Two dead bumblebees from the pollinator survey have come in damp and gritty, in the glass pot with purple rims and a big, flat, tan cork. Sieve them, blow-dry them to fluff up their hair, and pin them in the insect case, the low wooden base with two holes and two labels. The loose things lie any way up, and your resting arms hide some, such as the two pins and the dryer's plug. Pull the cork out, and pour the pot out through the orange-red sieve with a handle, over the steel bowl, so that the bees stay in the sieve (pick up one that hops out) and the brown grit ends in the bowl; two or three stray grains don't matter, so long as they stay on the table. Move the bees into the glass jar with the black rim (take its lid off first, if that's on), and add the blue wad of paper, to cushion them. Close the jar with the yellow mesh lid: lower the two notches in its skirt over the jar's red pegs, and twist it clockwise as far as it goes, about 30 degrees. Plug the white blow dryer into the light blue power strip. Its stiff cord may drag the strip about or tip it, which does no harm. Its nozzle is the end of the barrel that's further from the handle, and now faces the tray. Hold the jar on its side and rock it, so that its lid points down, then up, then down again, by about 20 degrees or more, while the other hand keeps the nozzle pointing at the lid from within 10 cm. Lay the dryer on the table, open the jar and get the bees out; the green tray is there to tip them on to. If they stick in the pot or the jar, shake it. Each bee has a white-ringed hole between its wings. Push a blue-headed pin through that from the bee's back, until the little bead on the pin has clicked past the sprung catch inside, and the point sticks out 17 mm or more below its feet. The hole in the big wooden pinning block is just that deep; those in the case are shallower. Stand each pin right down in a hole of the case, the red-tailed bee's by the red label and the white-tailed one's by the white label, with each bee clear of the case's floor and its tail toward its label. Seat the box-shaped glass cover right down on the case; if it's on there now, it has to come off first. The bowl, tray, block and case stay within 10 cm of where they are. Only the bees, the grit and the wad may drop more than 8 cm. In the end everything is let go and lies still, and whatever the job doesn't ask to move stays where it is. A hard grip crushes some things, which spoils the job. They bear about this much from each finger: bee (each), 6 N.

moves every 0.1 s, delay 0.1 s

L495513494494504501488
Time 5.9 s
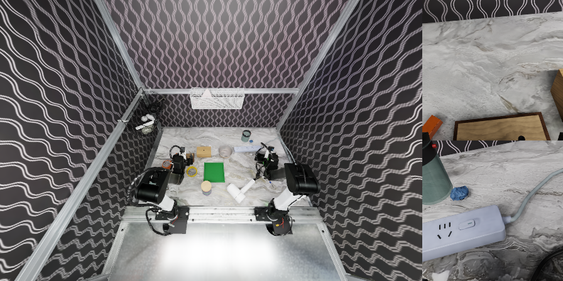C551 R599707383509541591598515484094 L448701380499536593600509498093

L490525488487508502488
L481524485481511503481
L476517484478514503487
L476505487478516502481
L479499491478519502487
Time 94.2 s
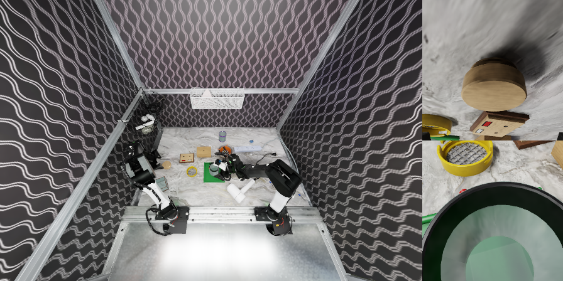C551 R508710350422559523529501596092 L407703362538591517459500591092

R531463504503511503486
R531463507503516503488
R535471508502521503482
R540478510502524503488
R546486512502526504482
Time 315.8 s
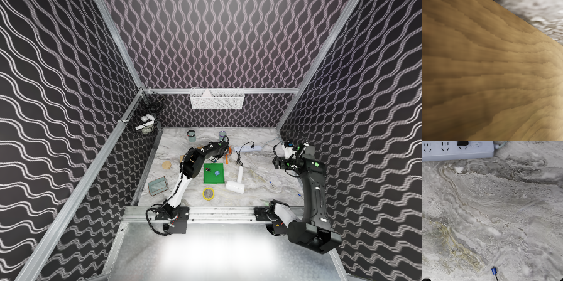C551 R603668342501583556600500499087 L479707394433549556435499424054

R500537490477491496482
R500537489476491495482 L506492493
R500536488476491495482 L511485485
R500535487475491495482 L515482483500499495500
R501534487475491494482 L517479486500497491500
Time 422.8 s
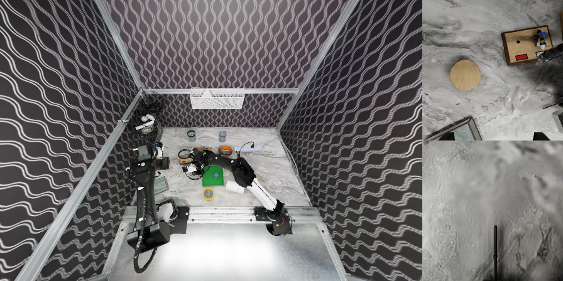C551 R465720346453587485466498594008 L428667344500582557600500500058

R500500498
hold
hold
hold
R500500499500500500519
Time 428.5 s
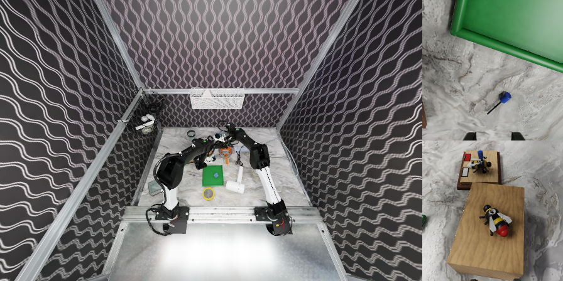C551 R504700396414549487484499599026 L474704351476597494536503407027

L492500487494502505500
L494500490496501504500
L495500493497501503500
L497501496
L498502498
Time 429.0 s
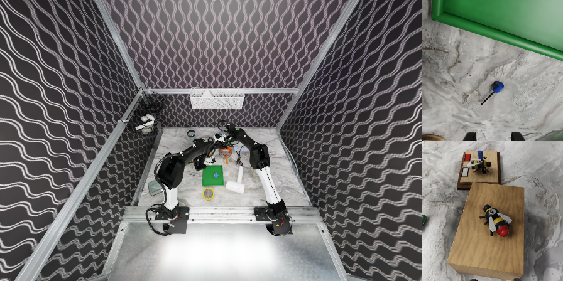C551 R504700396414549487484500599026 L472703348471595490534500406027

L499502499
hold
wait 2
L500503500500507500500
L500505500500515500500
L501506499501522499500
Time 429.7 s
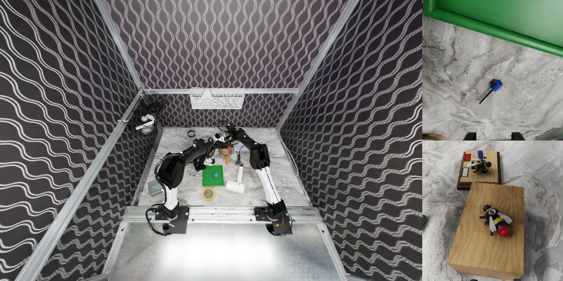C551 R504700396414549487484500599026 L472704347470595489532499405027

L503505499502525498500
L504501500504527497500
L506497503506527496500
L505496501506528495500
L504497499506528495500
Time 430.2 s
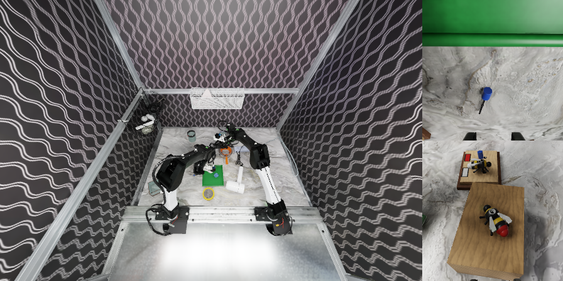C551 R504700396414549487484500599026 L471708343466594495502495400027

L503496501505520496500
L505494505505512496500
L505504513505505496500
L502514514505502496500
L501514512504501497500
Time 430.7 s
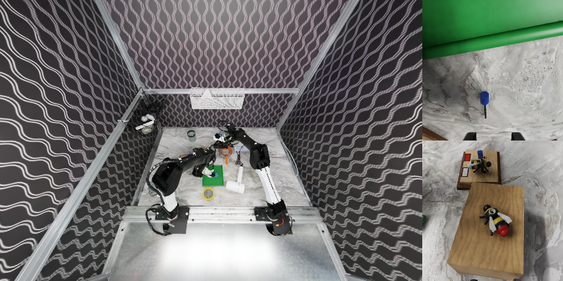C551 R504701396414549487484500599026 L470710342467594503482496402027

L498516510504500497500
L497517509503500497500
L496517507503500498500
L498512508503500498500
L500510508503500497500
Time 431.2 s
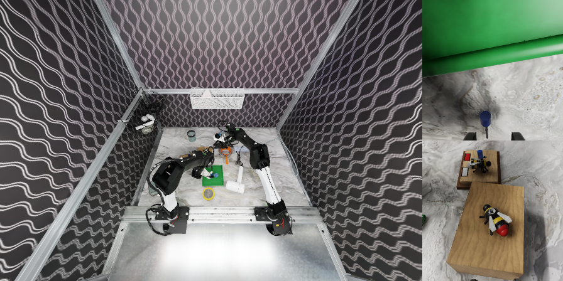C551 R504701396414549487485500599026 L468717342467595504480497402027

L500509508503499497500
L498509506503499498500
L498510505503499498500
L498510505502499498500
L498509506502499498500
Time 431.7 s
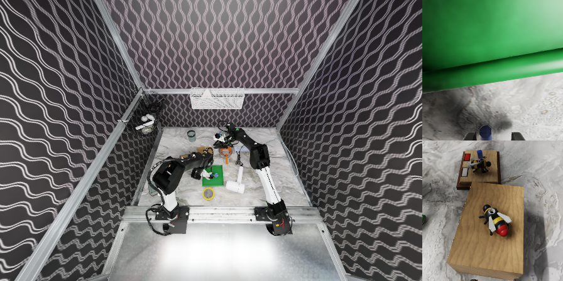C551 R504700396414549487485499599026 L467720343468595504480498402027

L500506507502499498500
L501504506503499498500
L501502505502499498500
L501502505
L501502505
L501502505502499498500
L501502505
L502502504
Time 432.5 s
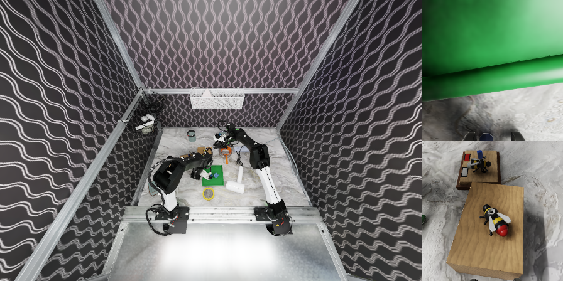C551 R504700396414549487485499599026 L466721343468595505480498402027

L502502503
L502502503
L502502502
L502502502
L502502502
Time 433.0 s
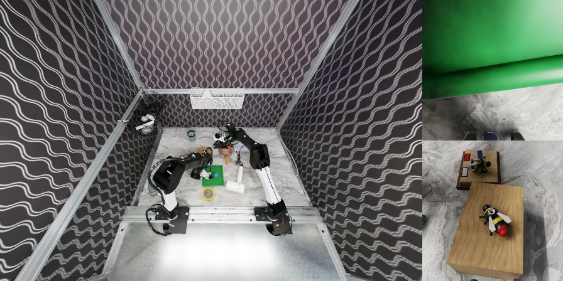C551 R504700396414549487485499599026 L466721344468595506481499402027

L502502502
L502502501
L502502501
L502502501
L502502501
L501502501
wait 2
L501502500500500499473
L501502500500500499473
L502502500500500499489
L502502500500500499492
L502502500500500499492
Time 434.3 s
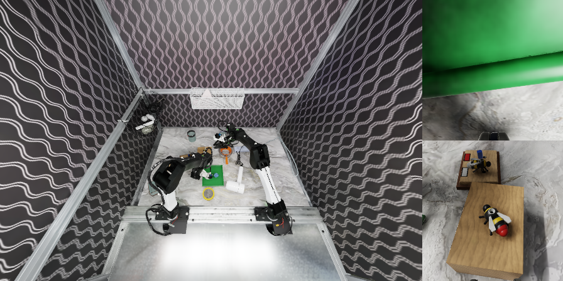C551 R504701396414549487485499599026 L466721344468595506481500402008

L502502500500500499492
L502501500
L502502500
L502502500
L502501500
L502501500
L502502500
L502501500
L502501500
L502502500
L502502500
L502501500
L502501500
L502501500
L501490499
L500478497501499498492
L503472503505495496492
L506466509508492494492
L508465514512487492492
L510467516515483490492
L508470515517481490492
L509470517519479489492
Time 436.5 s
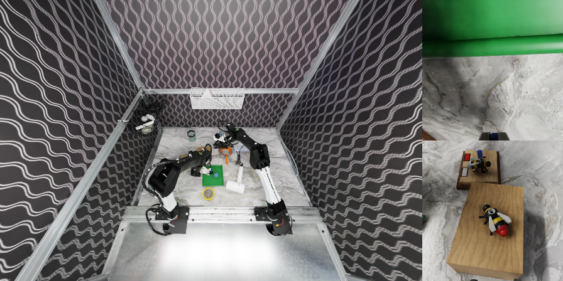C551 R504701396414549487485499599026 L468714348475596514494513401008

L510471518520479488492
L509472518520479488492
L508473518520478488492
L506474518520478489492
L505474519521478489492
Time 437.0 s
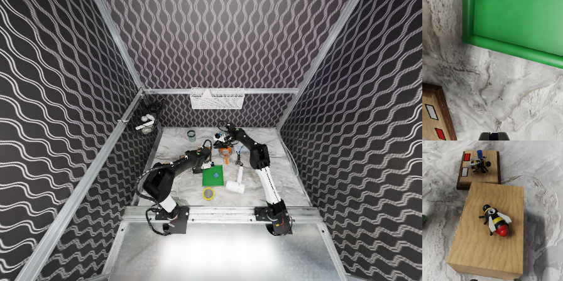C551 R504701396414549487485499599026 L471708353483595527517530406008

L506473520522478489492
L507471521522478489492
L507470523523478489492
L508470523523478488492
L508469523523478488492
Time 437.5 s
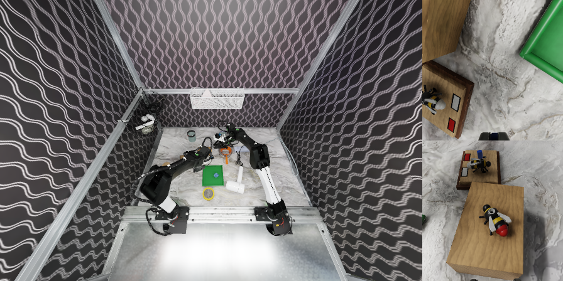C551 R504701396414549487485499599026 L472704360485590542544544421008

L508468523524477488492
L508468523524477488492
L508467524524477488492
L508467525525477487492
L508467526525477487492
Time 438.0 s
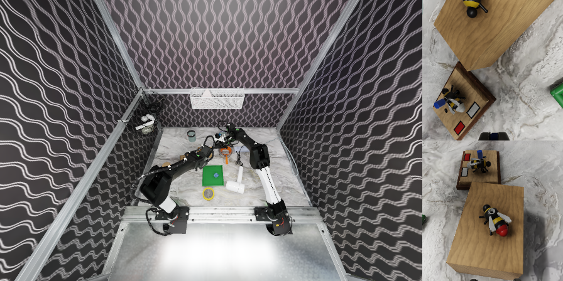C551 R504701396414549487485499599026 L475699366483581556566552445008

L509468527525477487492
L509469527525477488492
L510469527525477488492
L510467526526477487492
L510467526526477487492
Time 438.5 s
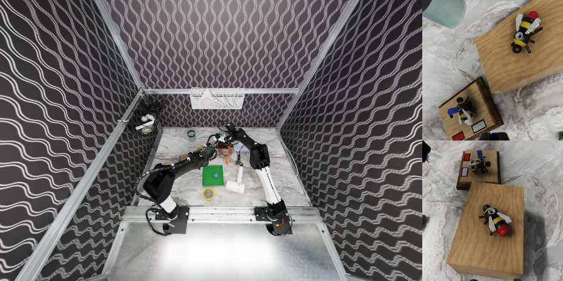C551 R504701396414549487485499599026 L477696373476570567582552475008

L509467524526477487492
L508468523526477487492
L507469521526477487492
L507470520527476487492
L507471519527476487492
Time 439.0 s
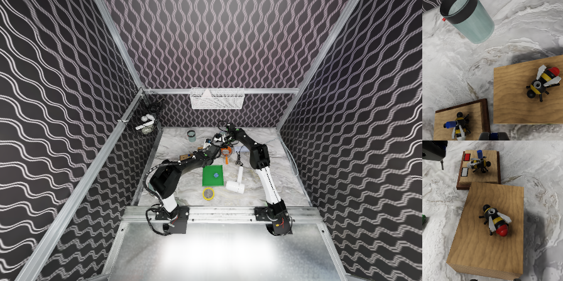C551 R504701396414549487485499599026 L479692380467558575590543507008

L506472518527477487492
L505473516526477487492
L504474514526477488492
L505475513526477488492
L504478510525477490492
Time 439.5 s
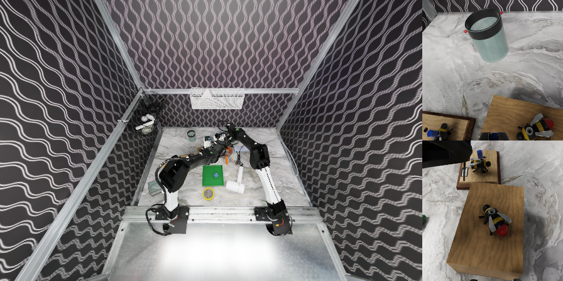C551 R504701396414549487485499599026 L482690387455545577589524538008

L504480509523478491492
L505482509521480492492
L503483504516485496492
L501486500512490499492
L501489497509494501492
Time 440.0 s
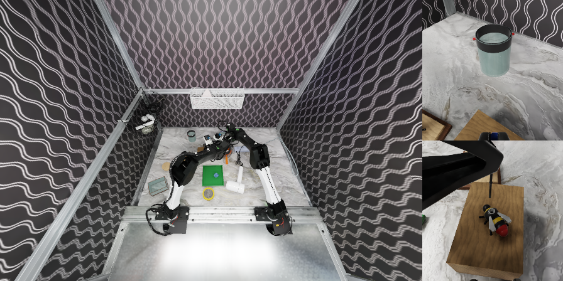C551 R504701396414549487485499599026 L484690392442537573579503561008

L503490498507496502492
L504492499506497502492
L504493500506498503492
L504493499505499503492
L504491499505499503492
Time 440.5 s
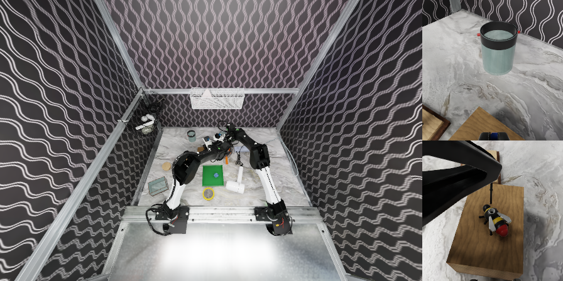C551 R504701396414549487485499599026 L484692392441536572578501563008

L503491498505499504492
L503491498504499504492
L503490497504499504492
L503489497504499504492
L502489497504499504492
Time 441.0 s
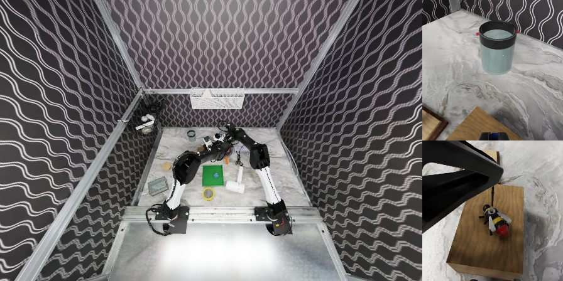C551 R504701396414549487485499599026 L484692393441535572577500563008

L502490498504499504492
L501492499503499503492
L500493501
L500495501
L500497501
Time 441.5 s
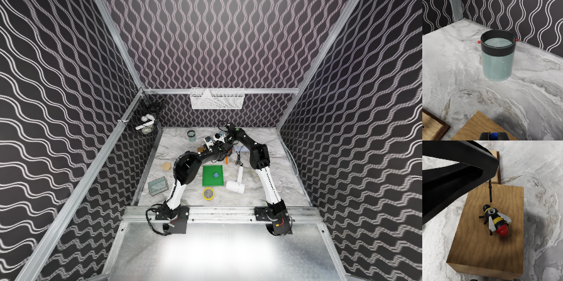C551 R504701396414549487485499599026 L485690392439530573577500564008

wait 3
L500503501499500499492
L500506502498500498492
L501508502497500498492
L502511502497500498492
L502512501497501498492
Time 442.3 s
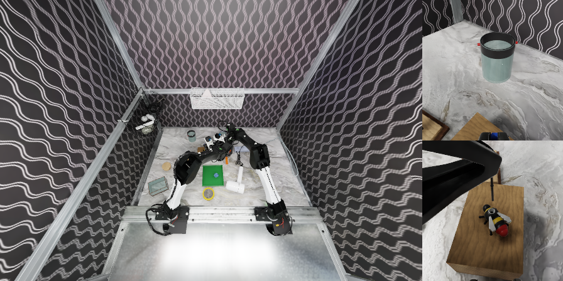C551 R504701396414549487485499599026 L485690392439530573577500564008

L501512501497501498492
L501512501497501498492
L501513500497501498492
L500515500497501498492
L500515500497501498492
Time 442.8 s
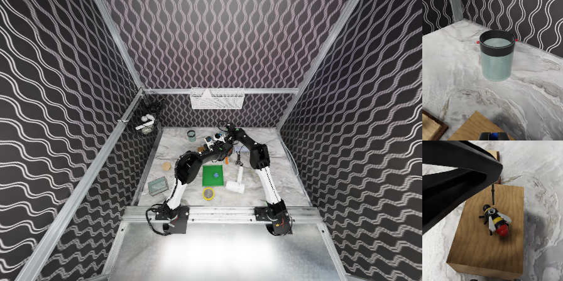C551 R504701396414549487485499599026 L485691393439530573577501564008

L500514500497501498492
L499515499496501498492
L499514499496501499492
L499514498496501499492
L499514498496501499492
L499513498496501499492
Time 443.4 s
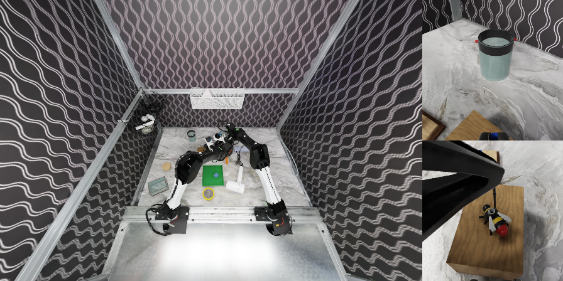C551 R504701396414549487485499599026 L486691393439530573577500564008

L499512499496501499492
L499508499
L499504500
hold
hold
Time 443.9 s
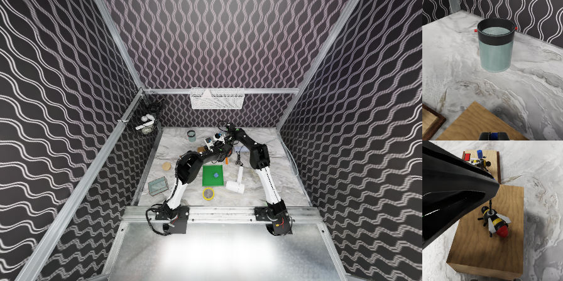C551 R504701396414549487485499599026 L486695392440534573577501563008

L498499501
hold
hold
hold
hold
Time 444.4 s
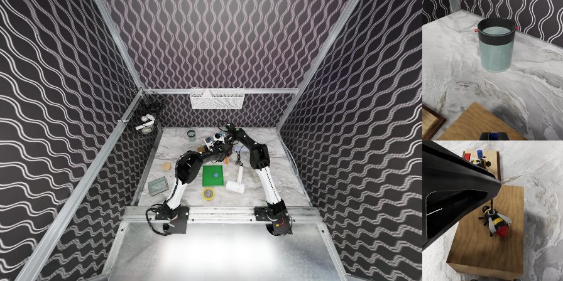C551 R504701396414549487485499599026 L485695393440534572577501564008

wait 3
L501500500
L501502500
L500504500
L499505500
L497504499
L495503498
L496501498
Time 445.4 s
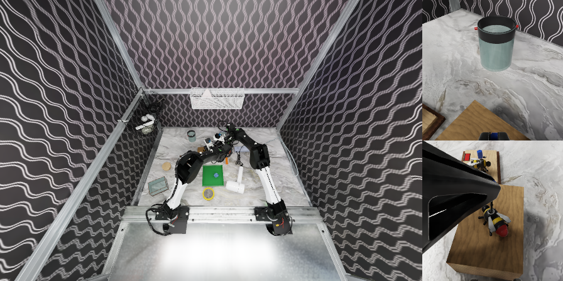C551 R504701396414549487485499599026 L485697392440534573577501563008

L497498499
L500494501
L500494501
L500494501
L500494501
L500494500
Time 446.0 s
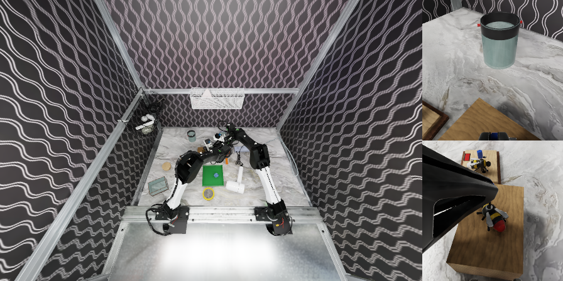C551 R504701396414549487485499599026 L484698392440534572577503563008

L500494500
L500494500
L500495500
L500495500
L500495500
L500496500
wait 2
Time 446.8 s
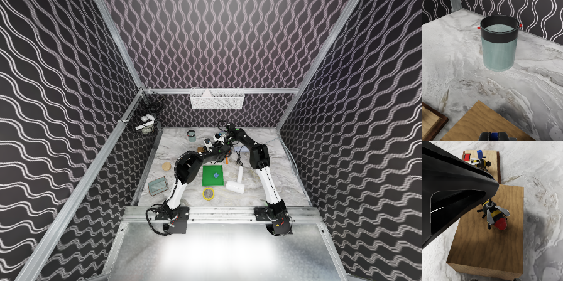C551 R504701396414549487485499599026 L484696392440534572577501563008

hold
L500504500
L500506500
L500507500
L500509500
L501509500
L501510501
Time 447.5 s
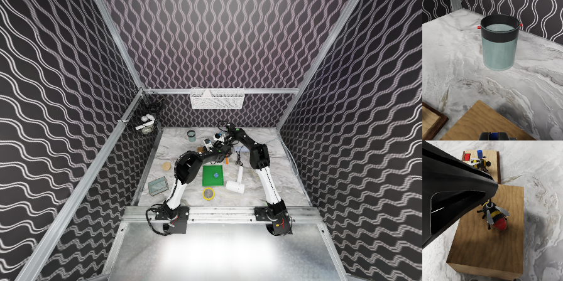C551 R504701396414549487485499599026 L484697392440534573577501563008

L501511501
L502512502
L501515501
L501518501
L501521500
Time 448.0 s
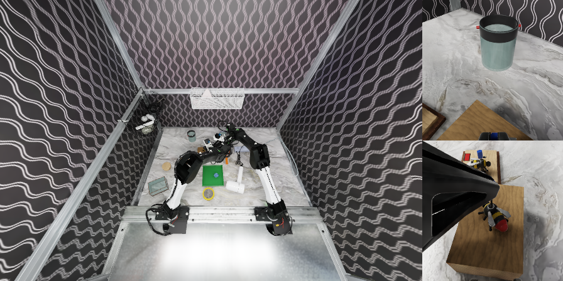C551 R504701396414549487485499599026 L484697392440533573577499563008

L500524500498500502492
L500527500497500503492
L500529500496500504492
L499531499495500505492
L498531498495500505492
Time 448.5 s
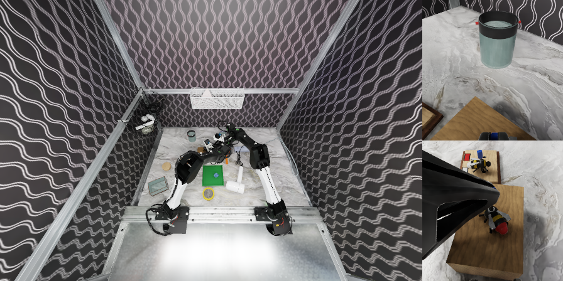C551 R504701396414549487485499599026 L484699392441533573577498563008

L499528498494500506492
L501524498493500508492
L503521500491500509492
L505518502490500510492
L504513502494500506492
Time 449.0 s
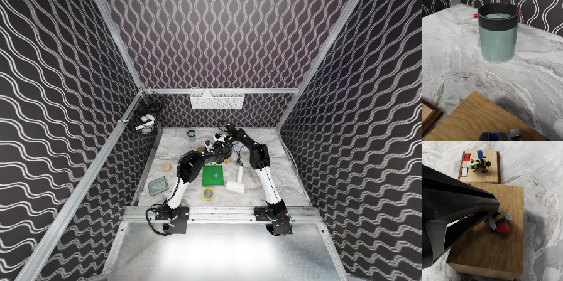C551 R504701396414549487485499599026 L485702393439534572577504564008

L501509501499500502492
L499505498503500498492
L497502497505500495492
L498502497504500495492
L499502498502500497492
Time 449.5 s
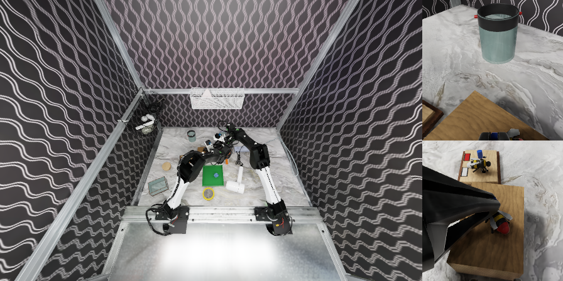C551 R504701396414549487485499599026 L485702393439533572577502564008

L500503499
L500502499
L500502499
L500503499
L500503499
L500503499
L500502499
L500502499
L500502500
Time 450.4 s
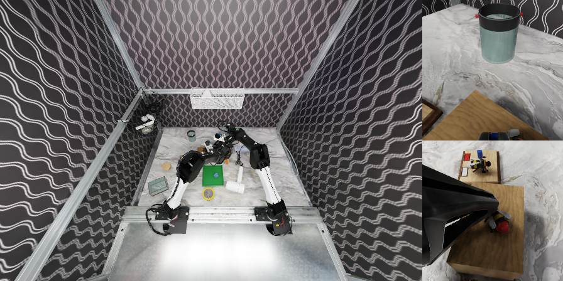C551 R504701396414549487485499599026 L484702392440533573577500564008

L500502500
L500502500
L500500500
L500498500
L500496500501500499492
L500494500
L500491500
L500489500
L500487500
L500485500
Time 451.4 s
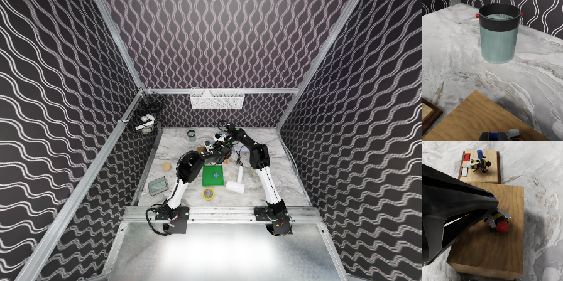C551 R504701396414549487485499599026 L484702392440533573577499564008

L500483500
L501482501
L500480501
L500478501
L500472501
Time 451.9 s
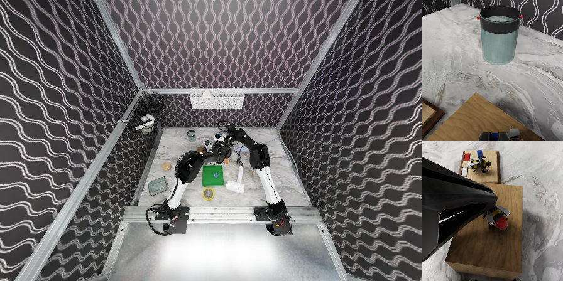C551 R504701396414549487485499599026 L484700392440534573577499564008

L501467502
L501471502
L501477502
L501484502
L502487503
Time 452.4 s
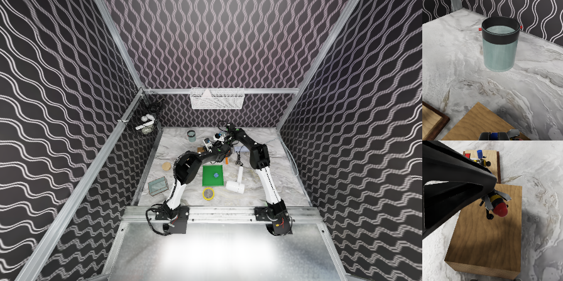C551 R504701396414549487485499599026 L484695391440534572577500564008

L502487504
L502486504503500499492
L502488504503500499492
L501490503
L501493502
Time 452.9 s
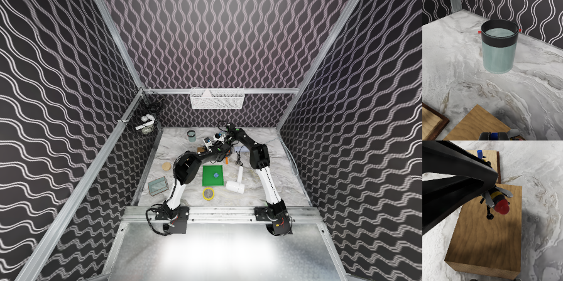C551 R504701396414549487485499599026 L484693392441534573577499564008

L500496501
hold
hold
hold
hold
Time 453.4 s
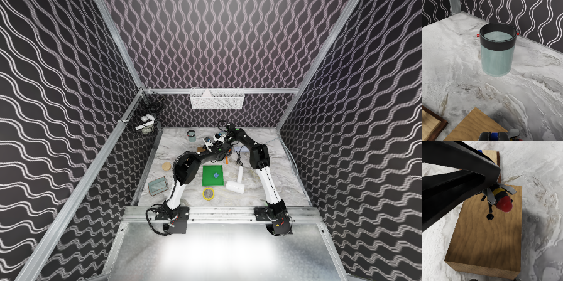C551 R504701396414549487485499599026 L484692392441534573577499564008

hold
hold
hold
L503486503500503500492
L505471506501505501492
L505472506501505500492
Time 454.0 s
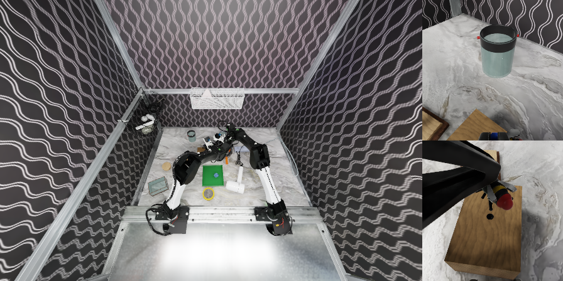C551 R504701396414549487485499599026 L484691392441533573578500563008

L504466505501509499492
L503465504500514500492
L502469503499516500492
L501470502498521500492
L502473502498526500492
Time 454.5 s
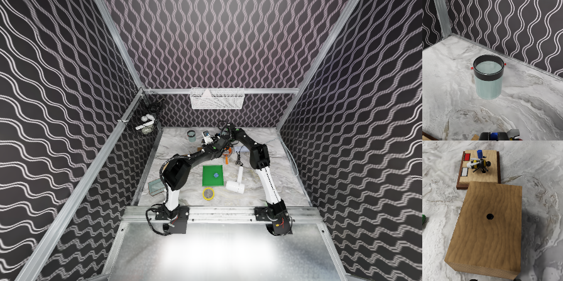C551 R504701396414549487485499599026 L483673393449530581584498554008

R490496503507502497500 L500479500497529501492
R479493506514505494500 L502478501498532500492
R471492498519507492500 L503480501499533500492
R467482490524508491500 L504484500499535500492
R465470488529510493500 L503491498499536501492
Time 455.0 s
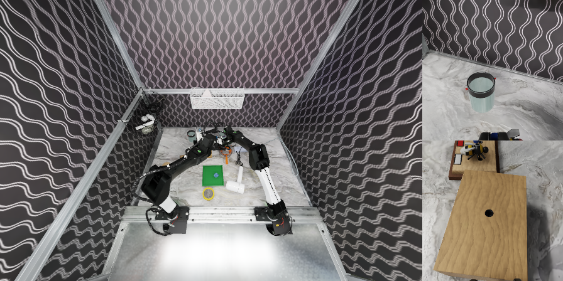C551 R500706393418557491487496599026 L476661390472531591596500530008

R465465495533511494500 L502494497500536501492
R466469498533513495500 L501498495500537500492
R466477499532514495500 L501500493500538500492
R467484496531515494500 L501503491500539500492
R467485495531515494500 L501506489501540500492
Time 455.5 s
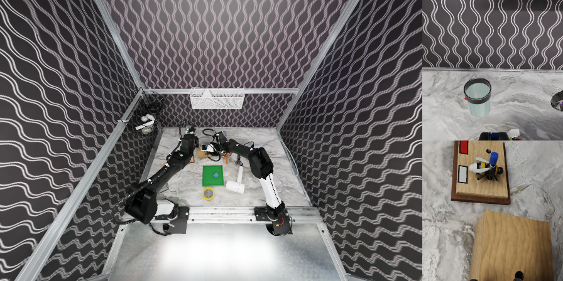C551 R484705382427567517490465593026 L463657387503533594600502497008

R468482495531515495500 L501512488501541500492
R470479497532515496500 L501515487501542499492
R472478499532516497500 L502520486502543499492
R474478499532516497500 L503521484502543498492
R476484496530515497500 L506526484503542498492
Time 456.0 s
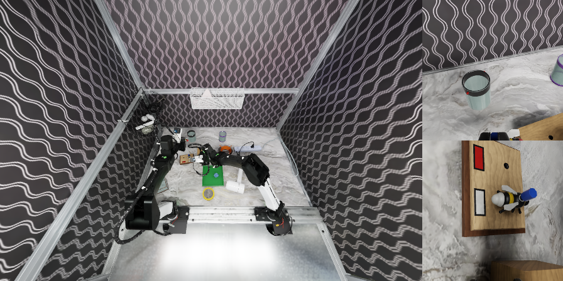C551 R472708374438567541491442581026 L452661384529535589595502468008

R477494493528515497500 L508530485502541498492
R484502495523513497500 L512529486502536498492
R494506502516511498500 L511532485502536497492
R503502509510508499500 L509535484503536497492
R506494512508507501500 L509526486503529496492
